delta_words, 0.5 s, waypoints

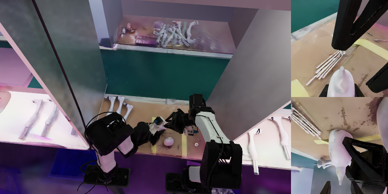R 126 799 396, -64 74 22, -33 0 -94, 29. L 106 865 397, 74 40 54, 59 -1 -81, 31. Camera 902, 2 82 57, 100 -3 0

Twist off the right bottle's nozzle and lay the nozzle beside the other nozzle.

R left 10 down 16 away 5 tipright 1 open 1 L right 0 tipaway 0 close 11
